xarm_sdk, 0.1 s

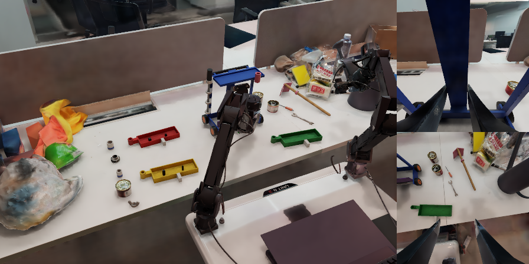R 214 -379 226, 57 -6 -82, -12 -99 -1, 61. L 503 -42 119, 100 3 -2, 3 -100 -1, 36. Camera -663 619 930, 73 -32 -60, -40 -92 0
right.set_servo_cartesian([214.2, -379.4, 225.5, -179.5, -34.7, -7.0])
right.set_gripper_position(594)
left.set_servo_cartesian([502.9, -41.9, 119.2, -150.3, -88.5, -28.2])
left.set_gripper_position(349)

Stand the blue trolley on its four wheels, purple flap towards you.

right.set_servo_cartesian([214.2, -379.3, 225.5, -179.5, -34.7, -7.0])
right.set_gripper_position(597)
left.set_servo_cartesian([502.5, -42.8, 128.0, -236.3, -89.2, 57.7])
left.set_gripper_position(189)
